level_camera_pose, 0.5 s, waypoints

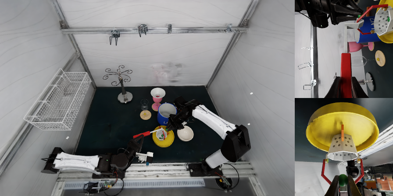R 133 724 343, -57 79 -22, 36 0 -93, 16. L -34 669 264, 55 7 83, -10 99 -2, 18. Camera 888, 0 77 64, 100 0 0
R533681336443579478536500407016 L491667316555507583490599498018

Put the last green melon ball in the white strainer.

R530685335443579478536500407013 L491666316555507583490599498000
